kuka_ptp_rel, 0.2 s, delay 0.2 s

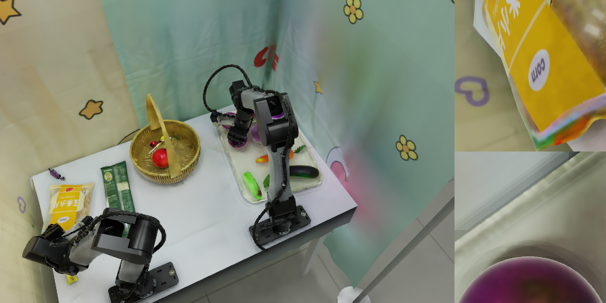R joints -7 110 74 -48 -7 -54, 370 -254 41, 12 11 -99, 73 -68 1, 68. L joints 58 72 20 8 38 111, 238 418 81, 82 16 -55, -50 -26 -83, 60. Camera -417 143 1164, 54 -24 -81, -42 -91 -1

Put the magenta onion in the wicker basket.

R: PTP_REL {A1 1.15, A2 -0.12, A3 8.94, A4 -11.19, A5 -2.37, A6 -0.62}
R: GRIP(62.7)
